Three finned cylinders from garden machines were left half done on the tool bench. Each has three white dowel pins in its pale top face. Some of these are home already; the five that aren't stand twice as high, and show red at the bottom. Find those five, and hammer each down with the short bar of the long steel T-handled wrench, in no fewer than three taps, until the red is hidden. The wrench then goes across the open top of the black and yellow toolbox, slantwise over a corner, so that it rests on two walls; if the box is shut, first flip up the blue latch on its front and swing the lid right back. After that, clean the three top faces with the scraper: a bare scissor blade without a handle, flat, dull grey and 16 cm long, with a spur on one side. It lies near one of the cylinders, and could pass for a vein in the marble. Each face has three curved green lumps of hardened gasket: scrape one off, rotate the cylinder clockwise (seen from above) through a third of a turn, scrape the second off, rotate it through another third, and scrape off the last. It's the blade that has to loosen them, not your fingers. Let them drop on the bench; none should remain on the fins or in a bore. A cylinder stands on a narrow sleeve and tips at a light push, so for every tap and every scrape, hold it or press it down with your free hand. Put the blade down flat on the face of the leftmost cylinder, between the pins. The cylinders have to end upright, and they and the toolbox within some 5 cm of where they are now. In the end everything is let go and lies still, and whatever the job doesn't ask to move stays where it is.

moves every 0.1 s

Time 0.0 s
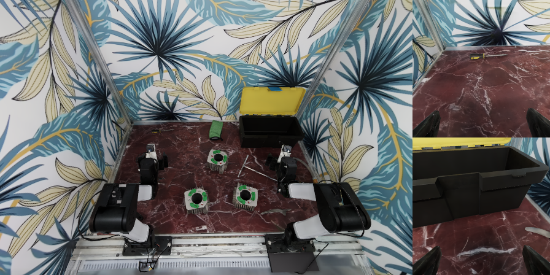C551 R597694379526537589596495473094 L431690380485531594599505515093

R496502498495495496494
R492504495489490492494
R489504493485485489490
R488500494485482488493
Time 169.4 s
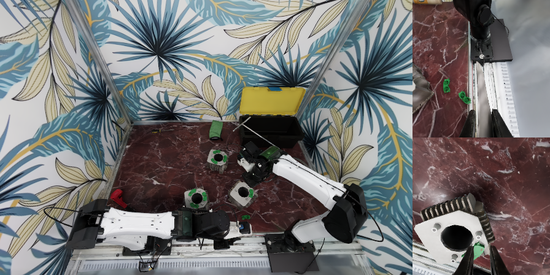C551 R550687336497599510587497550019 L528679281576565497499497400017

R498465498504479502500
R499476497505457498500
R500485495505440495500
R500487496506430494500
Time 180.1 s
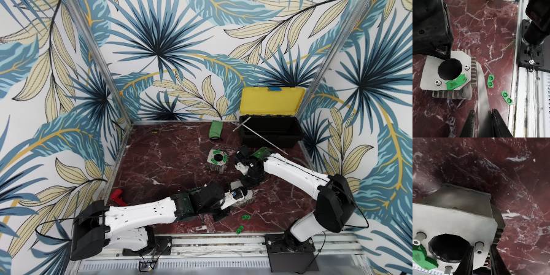C551 R549695334503600499587498549019 L525679310572566520529497404017

R501498500 L491515518498495506490
L492515513498496506490
L492515511498497505490
L491515513498497505490
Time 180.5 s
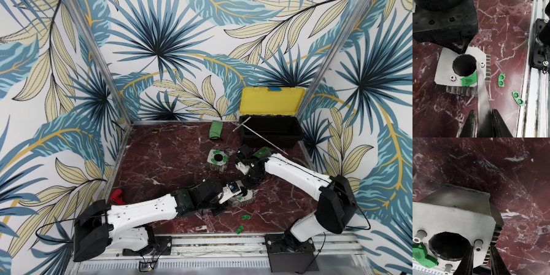C551 R550694334502600500587498549019 L523680315570567524535497406017

L492515511498497505490
L493515508498498505490
L494515506498499505490
L494515506498499505490
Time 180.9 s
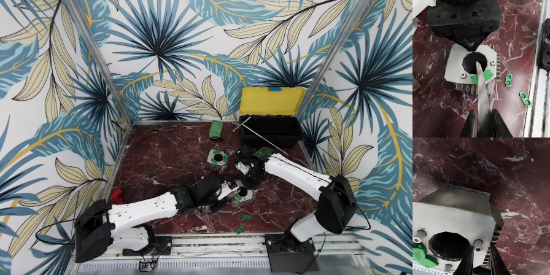C551 R550694334502600500587498549019 L521681319568568527539497408017

L494515506498498505490
L495514505498499504490
L496513503498500504490
L496512501498500504490
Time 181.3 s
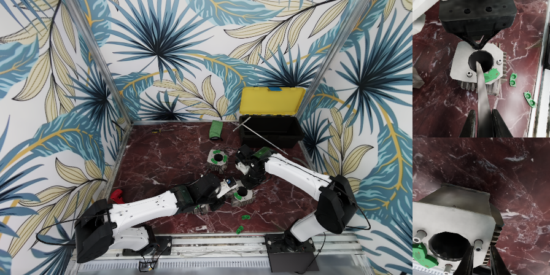C551 R550694334502600500587498549019 L520682321567569528541497409017

L498512499498501504490
L498511498498501504490
L498511498498501504490
L498511498498501503490
L498510498498501503490
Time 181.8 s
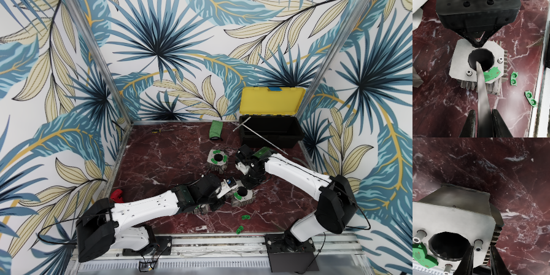C551 R550694334502600500587498549019 L520683321566570527540497409017

L498507499
L497505499
L497504499
L498503499
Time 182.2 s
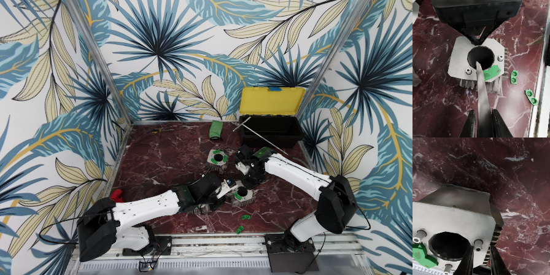C551 R550694334502600500587498549019 L520684321566571526540497408017

L498502499
L499502499
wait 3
R496503503499499500500 L495501502500498500490
R492507506498499499500 L490501505501497500490
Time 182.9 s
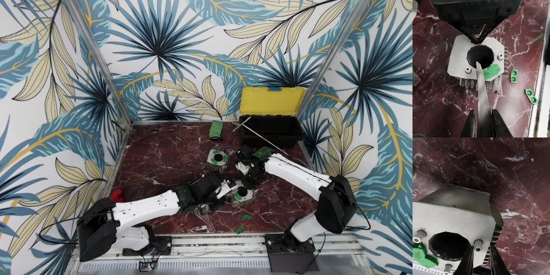C551 R550694334502600500587498549019 L520684321565571526540496409017

R492507506 L490501505
R493504507 L493504503500498501490
R495503506 L497505501500499501490
R495503506 L498507501499499502490
R494503506 L498510501499499503490
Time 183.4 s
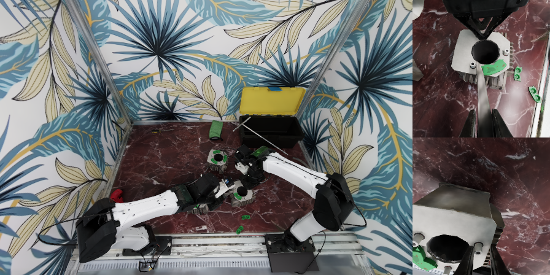C551 R550695334504600498587498549019 L518686322564572527542496409017

R494503506 L498512501498499503490
R495503506 L498512501498499503490
R495503505 L499512501498499503490
R496503505 L499510500
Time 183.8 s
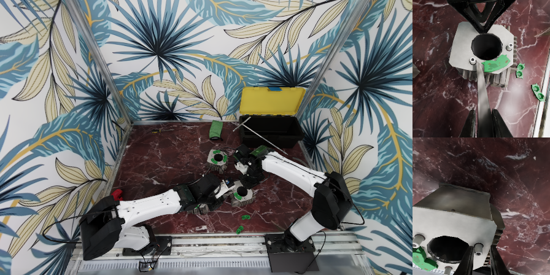C551 R549695334505600497587498549019 L518689322562575525542496409017

R496503505 L499507500
R495503505 L499503500
R496503505 L499502500
R496503505 L499502500
R496503505 L499502500
R496503505
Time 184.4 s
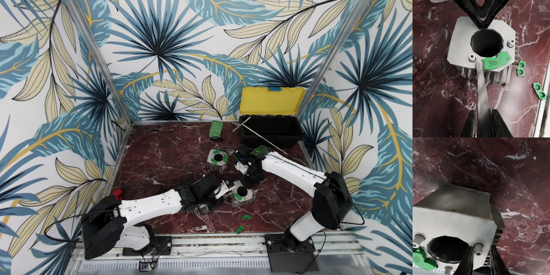C551 R549695334505600497587497549019 L518690322561575525542496409017

R496503505
R496503505
R496503505501500501480
R496503505501500501480
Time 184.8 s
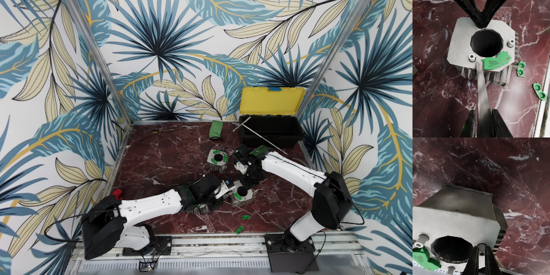C551 R549695334503600496587499549007 L518690322561575525542496409017

R498503505502500499493
R498503505502500500493
R498503505502500500493
R498503505 L502500496500502501490
R498503505 L505500491500504500490
R498503505 L508500485500505500490
R498503505 L509500481500507500490
R498503505 L511499476500509500490
